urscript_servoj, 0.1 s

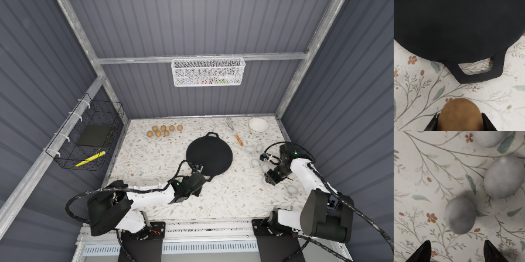R joints -13 73 46 -56 -6 -43, 212 -334 79, 12 9 -99, 51 -86 -1, 54. L joints -60 81 35 -12 -21 -29, 209 58 62, 56 -26 -79, -43 -90 -1, 41. Camera -132 45 890, 64 0 -77, -2 -100 -2
servoj([-0.2195, 1.2795, 0.7945, -0.9858, -0.1077, -0.7591]) # right
rq_move(107) # right
servoj([-1.0539, 1.4200, 0.6195, -0.2067, -0.3642, -0.5014]) # left
rq_move(144) # left

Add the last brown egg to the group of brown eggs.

rq_move(105) # right
servoj([-0.8983, 1.4081, 0.6369, -0.2111, -0.2817, -0.3774]) # left
rq_move(155) # left
